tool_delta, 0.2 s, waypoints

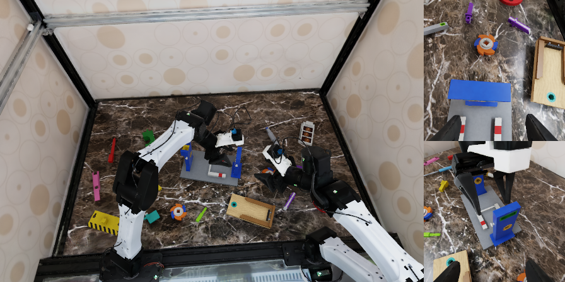R 167 728 364, -68 52 52, 60 0 80, 63. L 62 786 440, 68 71 -15, -11 -11 -99, 66. Camera 927, 0 84 54, 100 0 0

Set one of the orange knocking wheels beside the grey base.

R500500500500500500501 L490546477493491473501
